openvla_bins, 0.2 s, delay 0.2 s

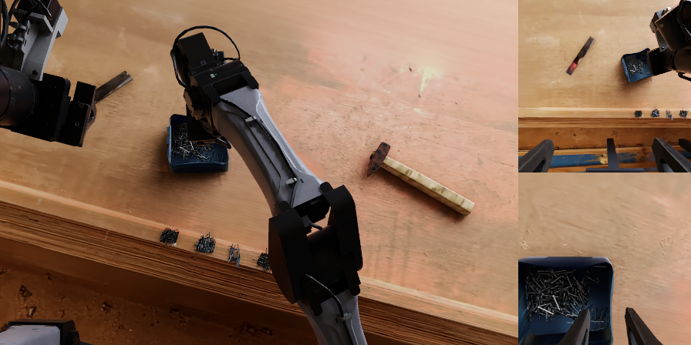R -64 -75 920, 0 11 99, 100 -8 1, 35. L -246 -80 619, 5 -6 100, 97 24 -4, 92. Camera 872, 8 -41 -91

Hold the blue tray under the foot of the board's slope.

130 129 138 128 128 129 64 128 128 128 128 128 128 255
